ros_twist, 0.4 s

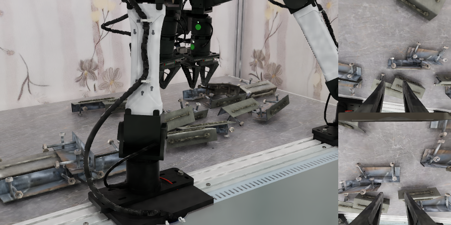R 344 -73 108, 4 1 -100, 10 -100 0, 45. L 284 103 136, 22 1 -98, 21 -98 4, 35. Camera -628 649 401, 80 -51 -30, -54 -84 0

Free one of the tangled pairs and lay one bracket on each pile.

right_twist: {linear: {x: 0.000, y: 0.001, z: 0.000}, angular: {x: 0.00, y: 0.01, z: 0.00}}
right_gripper: {position: 0.046}
left_twist: {linear: {x: 0.000, y: 0.001, z: -0.001}, angular: {x: 0.00, y: 0.01, z: 0.01}}
left_gripper: {position: 0.036}
